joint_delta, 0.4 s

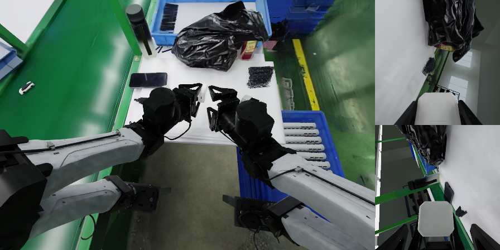R joints 34 75 22 35 0 101, 315 -19 130, 79 53 -32, -37 -1 -93, 82. L joints -30 83 25 40 2 -101, 342 24 124, 81 -51 -31, 35 -1 94, 53. Camera 58 2 549, 37 10 -93, 12 -99 -6

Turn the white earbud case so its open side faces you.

R500501500510504500498 L500500500500500498493
